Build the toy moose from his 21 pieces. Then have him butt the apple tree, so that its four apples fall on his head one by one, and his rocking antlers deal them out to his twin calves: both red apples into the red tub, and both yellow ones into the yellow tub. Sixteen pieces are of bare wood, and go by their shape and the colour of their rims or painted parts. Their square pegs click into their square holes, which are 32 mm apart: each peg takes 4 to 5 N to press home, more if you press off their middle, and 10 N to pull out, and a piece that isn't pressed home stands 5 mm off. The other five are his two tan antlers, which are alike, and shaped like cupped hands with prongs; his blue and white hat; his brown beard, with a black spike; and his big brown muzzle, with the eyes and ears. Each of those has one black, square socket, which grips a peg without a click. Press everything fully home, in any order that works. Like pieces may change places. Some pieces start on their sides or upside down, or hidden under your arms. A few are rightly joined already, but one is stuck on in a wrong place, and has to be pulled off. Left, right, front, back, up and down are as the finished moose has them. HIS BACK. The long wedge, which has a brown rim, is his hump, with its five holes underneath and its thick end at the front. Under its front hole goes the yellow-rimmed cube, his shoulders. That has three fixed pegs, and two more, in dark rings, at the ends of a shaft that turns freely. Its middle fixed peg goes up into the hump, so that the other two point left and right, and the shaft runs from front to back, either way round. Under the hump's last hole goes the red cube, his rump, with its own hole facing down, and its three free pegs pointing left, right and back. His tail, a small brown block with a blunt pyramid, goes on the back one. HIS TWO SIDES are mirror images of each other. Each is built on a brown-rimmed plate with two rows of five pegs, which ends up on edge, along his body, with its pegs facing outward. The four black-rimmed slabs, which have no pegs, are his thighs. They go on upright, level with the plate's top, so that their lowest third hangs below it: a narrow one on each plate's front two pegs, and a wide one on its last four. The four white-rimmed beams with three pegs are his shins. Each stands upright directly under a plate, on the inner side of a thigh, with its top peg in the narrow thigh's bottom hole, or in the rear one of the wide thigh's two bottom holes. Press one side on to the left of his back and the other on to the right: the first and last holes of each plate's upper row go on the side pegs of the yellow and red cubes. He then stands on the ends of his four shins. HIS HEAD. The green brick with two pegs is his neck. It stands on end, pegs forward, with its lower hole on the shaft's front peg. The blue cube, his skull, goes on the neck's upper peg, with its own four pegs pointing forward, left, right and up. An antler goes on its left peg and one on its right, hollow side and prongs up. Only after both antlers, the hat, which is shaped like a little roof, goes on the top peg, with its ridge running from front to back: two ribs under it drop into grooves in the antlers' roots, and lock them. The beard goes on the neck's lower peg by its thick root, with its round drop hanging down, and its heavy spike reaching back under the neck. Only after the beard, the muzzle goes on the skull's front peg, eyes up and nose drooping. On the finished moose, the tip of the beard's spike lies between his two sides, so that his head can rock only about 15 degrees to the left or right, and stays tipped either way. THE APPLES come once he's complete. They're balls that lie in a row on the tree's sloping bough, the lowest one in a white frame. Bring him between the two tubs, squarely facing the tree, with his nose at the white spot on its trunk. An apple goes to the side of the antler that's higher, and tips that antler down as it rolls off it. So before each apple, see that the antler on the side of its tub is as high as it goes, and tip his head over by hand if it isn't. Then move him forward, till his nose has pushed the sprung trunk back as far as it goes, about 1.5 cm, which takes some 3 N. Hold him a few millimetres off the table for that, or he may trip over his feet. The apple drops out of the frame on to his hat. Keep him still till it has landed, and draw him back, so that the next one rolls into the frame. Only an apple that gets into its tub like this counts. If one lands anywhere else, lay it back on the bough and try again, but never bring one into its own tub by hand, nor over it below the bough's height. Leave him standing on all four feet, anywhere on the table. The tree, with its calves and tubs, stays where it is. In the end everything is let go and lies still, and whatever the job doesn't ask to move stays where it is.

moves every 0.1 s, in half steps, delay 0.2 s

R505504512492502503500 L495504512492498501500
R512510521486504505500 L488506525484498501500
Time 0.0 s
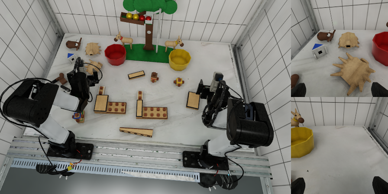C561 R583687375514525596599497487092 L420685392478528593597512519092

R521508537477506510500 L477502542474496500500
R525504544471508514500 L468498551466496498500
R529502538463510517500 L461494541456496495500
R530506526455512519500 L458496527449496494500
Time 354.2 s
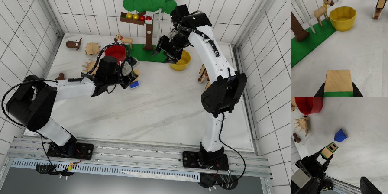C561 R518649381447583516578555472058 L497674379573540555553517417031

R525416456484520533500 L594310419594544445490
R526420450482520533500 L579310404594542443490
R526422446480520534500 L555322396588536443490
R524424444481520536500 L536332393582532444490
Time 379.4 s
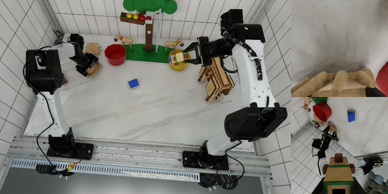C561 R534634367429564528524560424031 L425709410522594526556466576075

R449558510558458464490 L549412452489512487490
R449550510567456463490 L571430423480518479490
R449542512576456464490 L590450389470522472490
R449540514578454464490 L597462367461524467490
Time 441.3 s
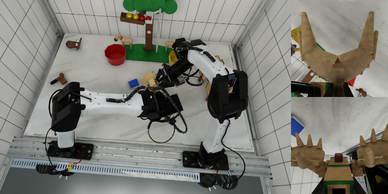C561 R513673359433571479529499404031 L513681347511572568429554454013

R516510495497500490490 L491498515496534502490
R514508493497500492490 L483502515498530506490
R511506491498500494490 L477504516501528510490
R510504475489498493490 L478498530509516509490
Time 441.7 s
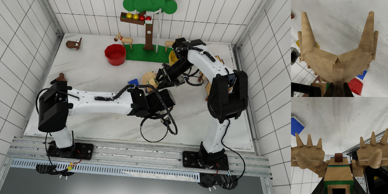C561 R513673359433571480529500404031 L512680346523575562423553464013

R509502459481498493490 L479492544513506507490
R514504441471496488490 L470488558519492507490
R520504420461496485490 L461484573523480508490
R524504414457494483490 L457482573525478508490
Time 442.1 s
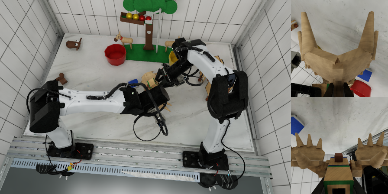C561 R512673358433571479529499404031 L510680347528575559419552473013

R525502410453492481490 L453480576527478510490
R527502404448494480490 L452478578531472510490
R528504396444498478490 L450478582531464510490
R528510392444498480490 L448480584527462508490
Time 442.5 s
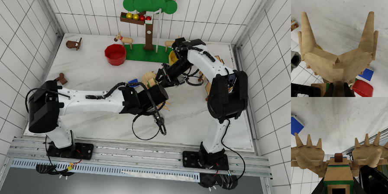C561 R512672359433571479529499404031 L510680347529575560418552475013

R528510388447498482490 L446478586523460508490
R526510392451494484490 L448478584523466506490
R527504398453490483490 L452476584520470505490
R528502396451492482490 L450474588527468506490
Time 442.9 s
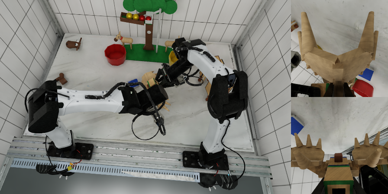C561 R512673358432570479528498404031 L510680347529576559418551474013

R530502394446492480490 L448474590531464508490
R523502426463494485490 L467482565522474504490
R517504459479496489490 L487490541514484501490
R513502483494498494490 L498498522506492500490
R507502508506500500490 L508504503500498498490
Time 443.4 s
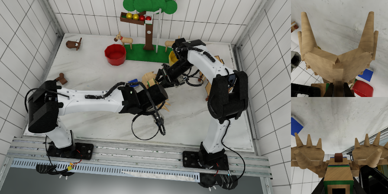C561 R512672358433571479528499404031 L510680347529576559418551474013

R507502508 L508502503
R506502506 L506502506
R504502504 L506502506
R504502504 L506502506
R504502504 L506502506
R504502504 L506502506
R504502504 L506502506
R504502504 L506502506
R504502504 L506502506
R504502504 L506502506
R504502502 L506502504
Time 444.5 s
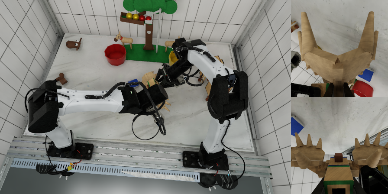C561 R512672358433571480528499404031 L510680347529575559419552473013

L504502504
hold
hold
hold
